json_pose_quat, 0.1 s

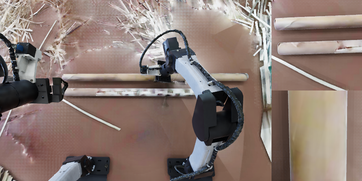R 417 -87 35, 6 35 -93, 100 0 7, 37. L 278 269 312, 49 -1 -87, -3 -100 0, 93. Camera 137 -8 713, 29 3 -96, 1 -100 -3
{"right": {"position": [0.417, -0.087, 0.035], "rotation": [0.103, -0.691, -0.700, -0.149], "gripper": 0.037}, "left": {"position": [0.278, 0.269, 0.312], "rotation": [0.002, 0.968, -0.013, 0.252], "gripper": 0.093}}

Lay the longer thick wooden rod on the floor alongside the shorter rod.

{"right": {"position": [0.398, -0.090, 0.020], "rotation": [0.133, -0.697, -0.695, -0.119], "gripper": 0.026}}
